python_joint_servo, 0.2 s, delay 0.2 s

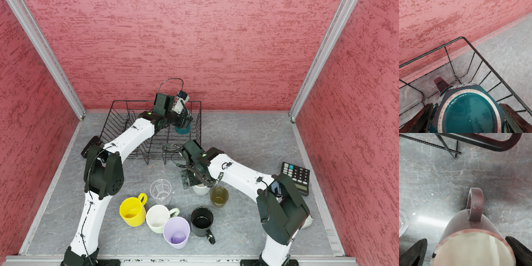R joints 42 101 76 -49 8 26, 301 -66 89, 28 7 -96, 26 -97 0, 98. L joints -26 136 123 -23 7 5, 587 6 149, 67 -44 -60, -55 -83 0, 78. Camera -107 -58 879, 63 -1 -78, 0 -100 1
right.servo_j([0.732, 1.754, 1.321, -0.855, 0.137, 0.449])
right.gripper.move(0.098)
left.servo_j([-0.447, 2.377, 2.152, -0.406, 0.118, 0.087])
left.gripper.move(0.078)

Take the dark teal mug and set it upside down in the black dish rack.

right.servo_j([0.729, 1.764, 1.310, -0.875, 0.125, 0.438])
right.gripper.move(0.099)
left.servo_j([-0.450, 2.359, 2.161, -0.390, 0.134, 0.088])
left.gripper.move(0.036)
